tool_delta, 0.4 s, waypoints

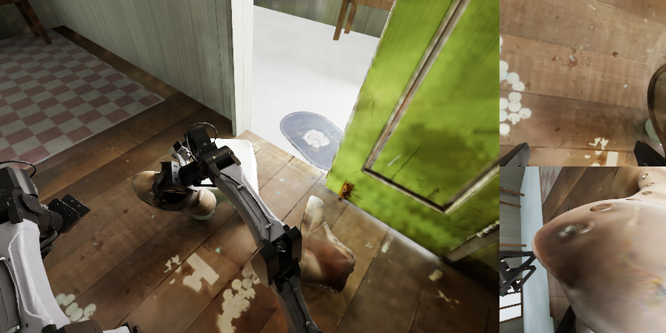R -241 548 407, -85 53 -2, 50 80 34, 14. L -464 562 286, -25 90 36, 51 -19 84, 92. Camera 859, 1 75 67, 100 -1 0

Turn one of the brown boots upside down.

R498498510501498501486 L500500500500500500501
